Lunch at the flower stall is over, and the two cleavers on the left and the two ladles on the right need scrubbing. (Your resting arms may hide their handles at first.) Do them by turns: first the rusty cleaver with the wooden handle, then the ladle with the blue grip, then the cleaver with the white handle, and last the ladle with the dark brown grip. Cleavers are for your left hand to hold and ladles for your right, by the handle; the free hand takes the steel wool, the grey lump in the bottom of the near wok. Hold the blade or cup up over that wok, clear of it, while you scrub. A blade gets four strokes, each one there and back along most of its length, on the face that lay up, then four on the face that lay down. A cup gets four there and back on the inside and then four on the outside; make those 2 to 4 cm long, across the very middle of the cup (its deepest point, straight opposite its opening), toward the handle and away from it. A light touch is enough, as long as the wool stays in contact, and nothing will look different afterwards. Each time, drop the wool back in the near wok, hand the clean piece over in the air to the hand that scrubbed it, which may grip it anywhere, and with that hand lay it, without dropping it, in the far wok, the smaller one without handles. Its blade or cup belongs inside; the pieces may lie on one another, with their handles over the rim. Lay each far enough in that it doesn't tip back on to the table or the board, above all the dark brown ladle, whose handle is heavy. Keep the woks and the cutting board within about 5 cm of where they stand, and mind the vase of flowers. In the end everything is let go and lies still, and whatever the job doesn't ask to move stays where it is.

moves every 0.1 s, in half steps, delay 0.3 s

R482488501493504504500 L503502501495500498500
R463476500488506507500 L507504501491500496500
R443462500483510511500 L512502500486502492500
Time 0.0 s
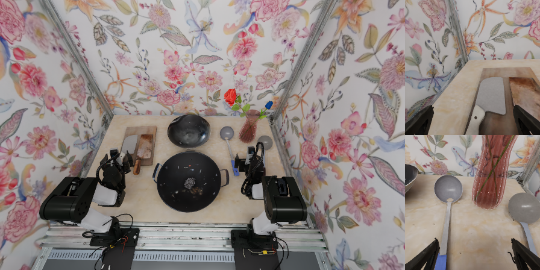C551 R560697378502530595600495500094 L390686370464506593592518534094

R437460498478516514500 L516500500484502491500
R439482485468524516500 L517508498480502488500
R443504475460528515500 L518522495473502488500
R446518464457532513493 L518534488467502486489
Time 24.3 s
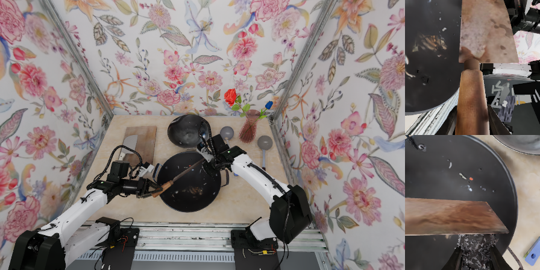C551 R506685351465590527570506571030 L456681320596528500527404489033

R472482515504508500490 L480488472501504497490
R453474494508506502490 L486488478501502497490
R438464479509506504490 L496486493502502499490
R436462471510506506490 L505486504504500498490
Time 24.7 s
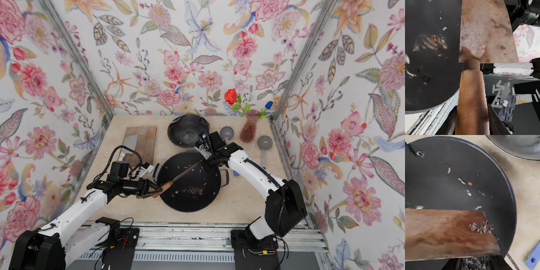C551 R504685353466590526571507570030 L456682319596528499528405488033

R436460467510508506490 L515492515
R435460465510510506490 L522496524500500500490
R432464464509510504490 L528504530
R430466463507506505490 L527512528
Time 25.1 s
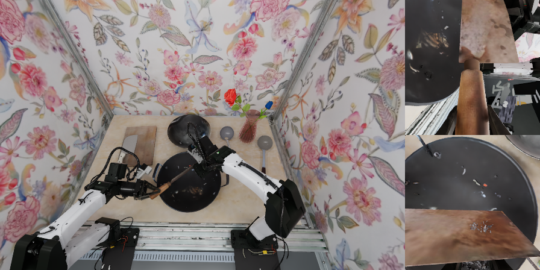C551 R495684347465590525571507570030 L455681319596528500527405488033

R429468466509504504490 L525514525496498505490
R428472469509502504490 L523514521
R468480508509500504490 L506510499496500502490
R509484550512500505490 L487504477498502501490
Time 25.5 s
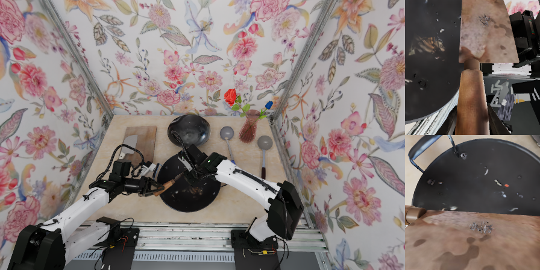C551 R486682336465590525570507571030 L459681322596526498526404488033

R527484565513500507490 L481500469
R540488576515498506490 L477496462
R541488571515494506490 L476492456
R546488575516492505490 L473490455497506499490
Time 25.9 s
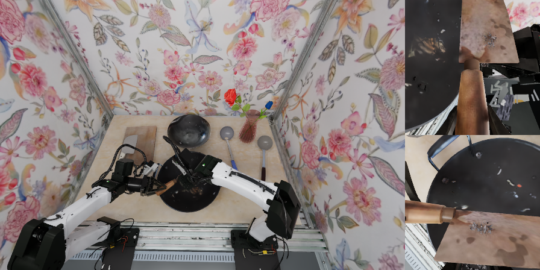C551 R483682334465591523569508572030 L459682322596527498527404490033

R545492578516496505490 L475484459498506496490
R545496578514498504490 L477478467502506495490
R544500576511498503490 L479476470503504496490
R526500556511496503490 L486476475502504495490
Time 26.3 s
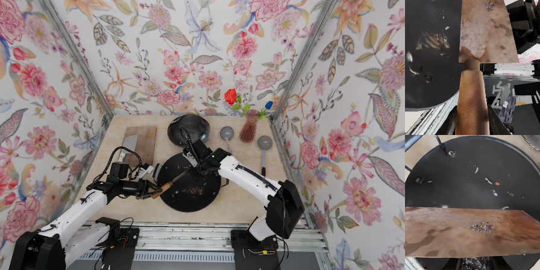C551 R493683344466591524571508570030 L455682319596529500529405489033

R484492513508498502490 L504484491
R450484475508498502490 L519490510500502496490
R441482464506502503490 L522492520
R440476462506506503490 L526498522
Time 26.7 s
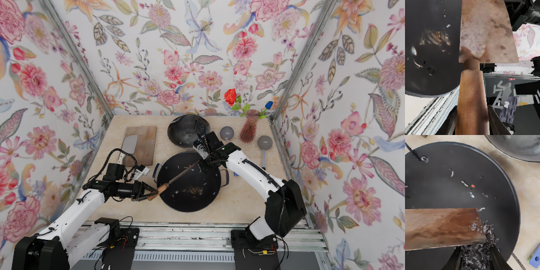C551 R502683353466590528573507568030 L452682317596529501529405488033

R440472467506510503490 L528504526
R434470463506508503490 L530510529495498503490
R429468462509506504490 L527512528495498503490
R426468465510504506490 L525514525496496505490
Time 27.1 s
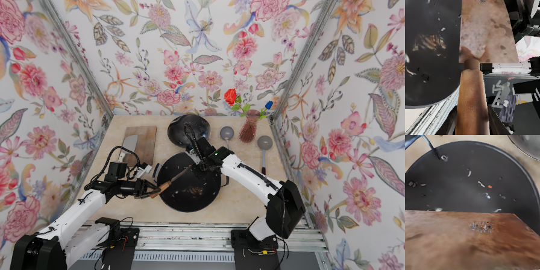C551 R493683345465590526571507570030 L455680319596526500526404486033

R425472468509502504490 L523514521496498505490
R468480508509500504490 L506510499
R509484550512500505490 L487506477497502504490
R528484567515500506490 L481502469
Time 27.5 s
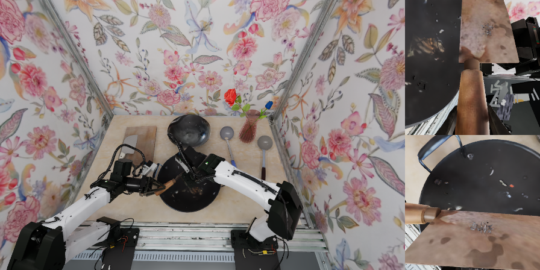C551 R483681334465590524569508572030 L460681322597526498526404489033

R540488576516498505490 L475498463498504501490
R541486574517494506490 L475494459499506498490
R543486579516494509490 L474488457499506498490
R545490582516496507490 L476482461501506497490
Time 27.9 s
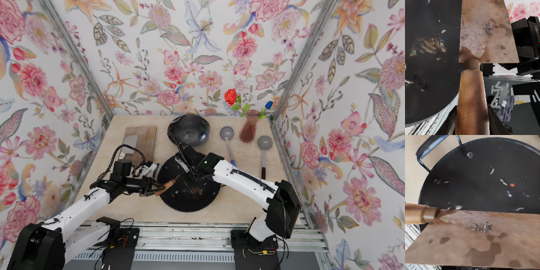C551 R485682336466591523570508571030 L459682322596527499527404489033

R543496579514496504490 L479476466503504496490
R542502575511498503490 L479474470502504495490
R524502555510496501490 L486478475500504496490
R485494515508498502490 L503484494500504496490
